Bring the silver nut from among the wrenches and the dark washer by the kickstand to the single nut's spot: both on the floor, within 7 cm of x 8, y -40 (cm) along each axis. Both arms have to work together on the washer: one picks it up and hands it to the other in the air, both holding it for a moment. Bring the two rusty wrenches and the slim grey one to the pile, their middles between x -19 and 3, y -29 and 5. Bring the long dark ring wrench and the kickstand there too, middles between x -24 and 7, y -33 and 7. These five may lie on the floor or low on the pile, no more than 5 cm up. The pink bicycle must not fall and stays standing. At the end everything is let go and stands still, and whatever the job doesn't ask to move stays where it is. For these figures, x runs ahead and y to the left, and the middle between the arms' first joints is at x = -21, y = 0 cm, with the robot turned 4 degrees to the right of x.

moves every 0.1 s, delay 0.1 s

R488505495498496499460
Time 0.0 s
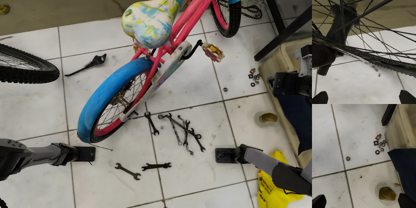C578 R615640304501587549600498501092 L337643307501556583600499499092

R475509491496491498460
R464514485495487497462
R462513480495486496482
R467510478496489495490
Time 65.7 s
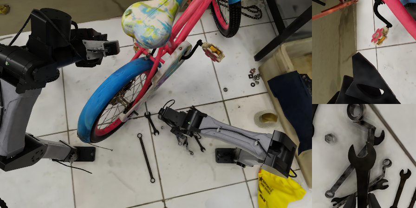C578 R531700269495600508549495587018 L458621328537568563510564424052

R524496516498498507490 L524453470512514496490
R518495512498498507490 L519461477511512496490
R517495511499497508490 L520465476511511497490
R518497511499496508490 L522469475510512498490
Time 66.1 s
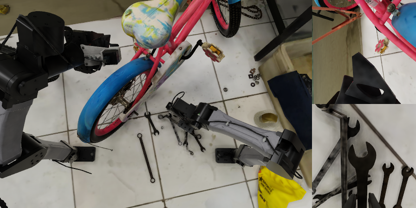C578 R539701275495600508551496586018 L463611321545562564503571429052

R524499514499497508490 L527464470512514498490
R518497511500498508490 L521466477511511497490
R516498510500497508490 L522474479510510499490
R517499511500497509490 L526481479509510500490
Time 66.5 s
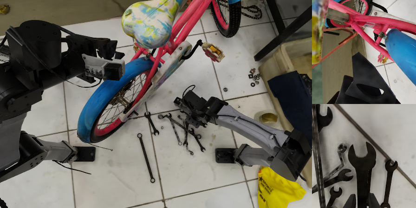C578 R548702281494600507552497585018 L470602311555556562495576436052

R522501515500497509490 L533482474509512501490
R516499511501498508490 L527486483507509500490
R514499510502496509490 L528491486507508501490
R515499510502496509490 L531497485506508502490
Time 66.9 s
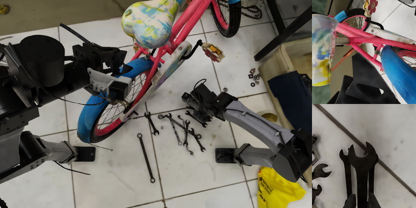C578 R555704285493600507555498584018 L477598303561553559488580441052

R521501513502497509490 L539499479506510503490
R515499510502498508490 L533498485505508502490
R510501507503496509490 L531500487505507502490
R508503506503496509490 L531503486505506502490
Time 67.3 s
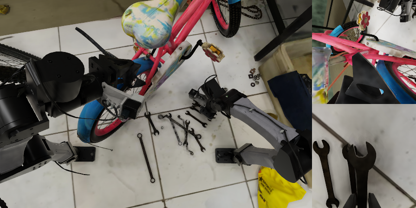C578 R563706290492599508556498583018 L486599295565554554478581445052

R511505507503497509490 L537505479505508503490
R507502507503497508490 L531505484504507502490
R500504504503496508490 L532509487503506503490
R495508501503496508490 L532511486504506503490
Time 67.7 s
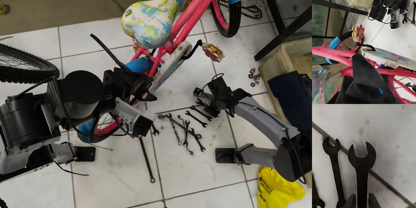C578 R568708292490599509556498583018 L494601287567556549470581449052

R496513499502497508490 L538513479504507503490
R496511498501498507490 L532511483503506502490
R495509499501498507490 L533513486503505501490
R494510499500498506490 L535516486502505502490
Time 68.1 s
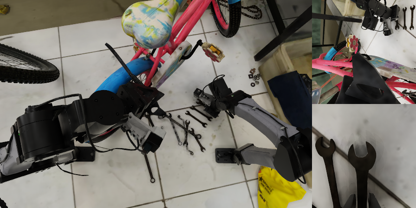C578 R569711293488599511556497583018 L501606279568559544461579453052

R495512497500498506490 L540519480502506502490
R496510496499498506490 L535511484502505500490
R496506496499498506490 L533515485502504500490
R495503497500498506490 L533519486501503500490
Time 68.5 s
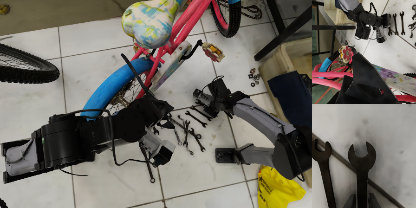C578 R569714293488599511556498583018 L508612271567563539453577456052

R495502497500498506490 L536524480500504501490
R495502496499498506490 L532516484500503499490
R495502495499498505490 L531518485499503499490
R496501495499498504490 L530524485498502500490
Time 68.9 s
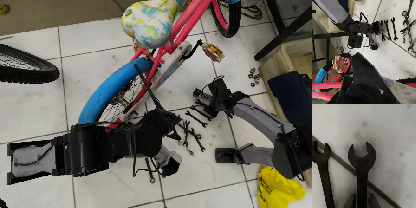C578 R568714293487599511555498583018 L513618265566567535447574459052

R496500497500498503490 L532532480497502501490
R498499498 L528525483497502500490
R498499498 L527527483496501500490
R498499499 L525530484495500500490
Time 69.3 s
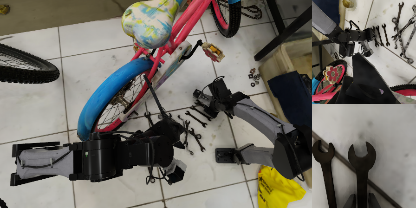C578 R568714292485598510554500584018 L517626259563571531441570459052

R498500499 L524537479494501502490
R498500499 L521529482495501500490
L519529482494500500490
L518533481493500500490
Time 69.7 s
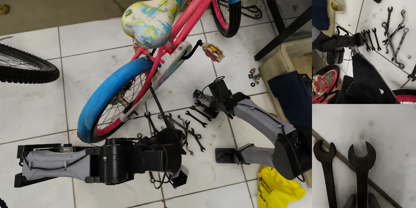C578 R568714292484598511554500584018 L520637254558576528437564457052

L516540477491500502490
L515530480492501501490
L512528480491500500490
L512533479490500500490
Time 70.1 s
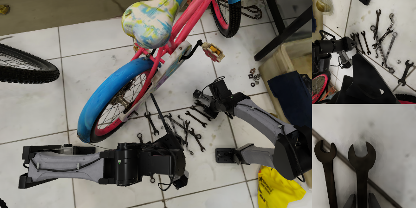C578 R568714292484598510554500584018 L520646251554581525433559454052

L509545476489500503490
L508533478491500502490
L508529478490500500490
L508531478490499500490
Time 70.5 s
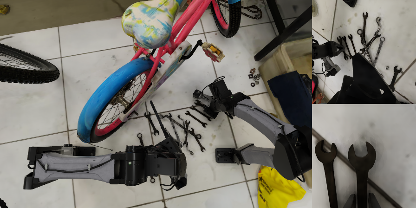C578 R567714292484598510554500584018 L520658246548585520431551449052

L504543476488499503490
L503533478490500502490
L504532477490500502490
L504535476489499502490
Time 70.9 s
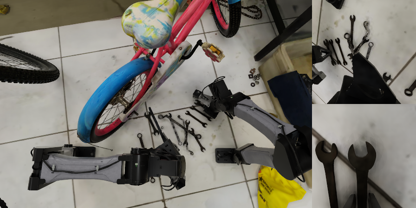C578 R567714292484598510554500584018 L518668243543589516429544446052

L501543474488499504490
L501537478490500503490
L501539477490500504490
L501542476489499504490
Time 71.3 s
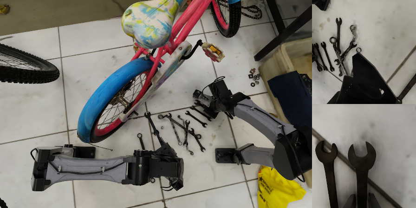C578 R567714292484598510554500584018 L516677239539591511428538442052

L498550474488499505490
L498543477490500505490
L498542477490500505490
L499539478490499504490
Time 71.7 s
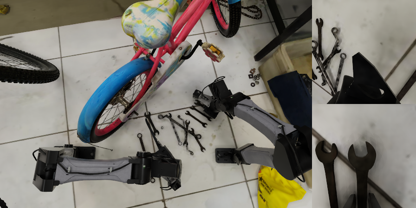C578 R567714292483598510554500584018 L514689234534594505427530439052

L497541477489499504490
L496535480491500505490
L498533483492500504490
L500529486493500502490
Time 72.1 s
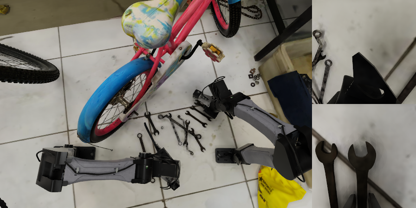C578 R567714292483598510554500584018 L513697231531595501427525436052

L499529487494501502490
L497529487494501503490
L498525487495501503490
L498523488495501502490
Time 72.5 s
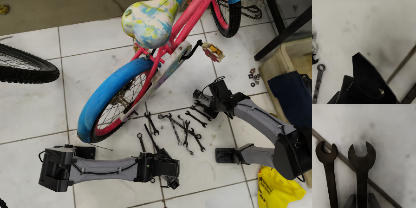C578 R567714292483598510554500584018 L513702231531595500427524435052

L498522488495501502490
L497523489495501503490
L496524489495501503490
L496523489495501503490
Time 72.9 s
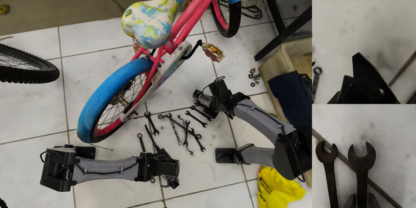C578 R567714292483598510554500584018 L514704231532595500428524435052

L495520489496501503490
L496517489496501503490
L496515489496501503490
L495515490496501503490
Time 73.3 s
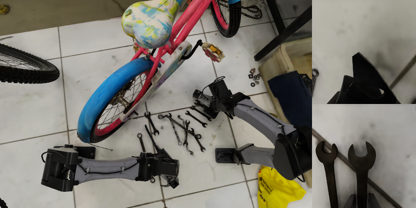C578 R567714292483598510554500584018 L514706230532595499428524435052

L495515490496501504490
L495515490496501504490
L495513491496501504490
L496508494497501502490
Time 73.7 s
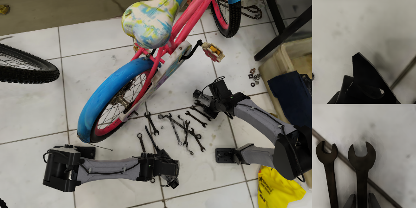C578 R567714292483598510554500584018 L513708229530595498427522435052

L498502497
hold
L501498500
L501498500
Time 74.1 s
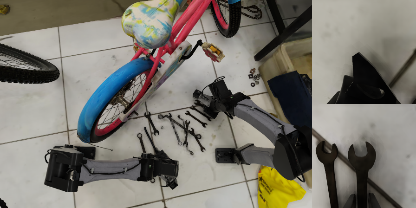C578 R567714292483598510554500584018 L512710228529596496426519435052

hold
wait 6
R501499500500500500516 L500499501500500500516
R501499500500500500516 L500499501500500500516
R500489500500500500514 L500484501500500500515
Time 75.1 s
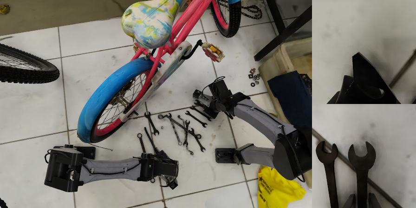C578 R567714292483598510554501584025 L513710228529596495426519435058

R499479501 L499470501
R491472499501497501500 L499456503500499500500
R483466499502494502500 L497446505500498500500
R483469500503494502500 L494455506
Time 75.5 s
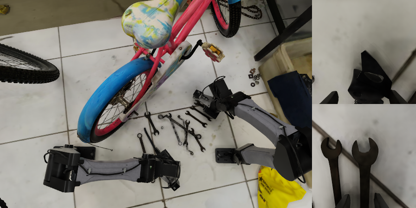C578 R567712291483598508553502585032 L515704227531595495427521435065

R479476497502492502500 L488459512500495500500
R478483494501490501500 L483464518500493501500
R473484493501488502500 L482461522499491501500
R470485493501488503500 L485454527499489499500
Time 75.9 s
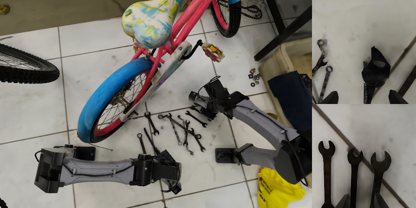C578 R561708289481598507545502589032 L514691228534594495429523433066

R470487494501488502500 L486451528499489497500
R470490493501487502500 L484452527499489497500
R478492496501490501500 L485466520499491499500
R478493496501490501500 L485467520499491499500
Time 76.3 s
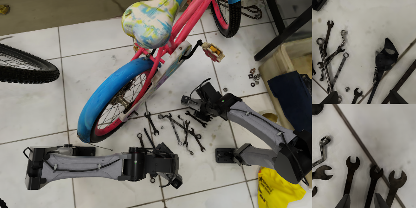C578 R552706286478597505534502594032 L513678236541591497437526426066

R475492496501489502500 L484466521499490499500
R470491494501487502500 L483460525499489498500
R476491496501489502500 L485464521499491498500
R476491495502489502500 L483463521499491497500
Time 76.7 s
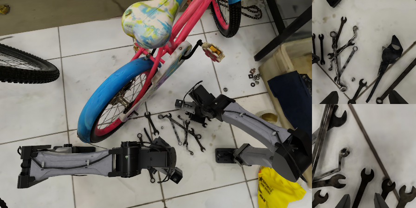C578 R545706283477597503525503597032 L511668241544590500445527421066

R474492494502488502500 L481464521499490497500
R469492492502486502500 L480460525499489496500
R475492496502489502500 L483466520499491497500
R475492496502489502500 L482465520499491496500
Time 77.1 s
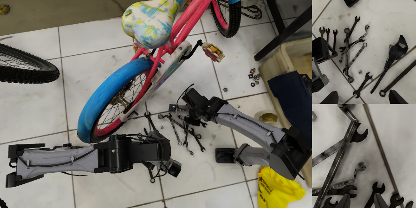C578 R538705280476597500515503599032 L509658247549587503453529417066

R473493494502489502500 L480465520499491497500
R468493491502486503500 L479461523499489496500
R474494494501489503500 L481467518499491496500
R474494494502489503500 L479467518499491496500
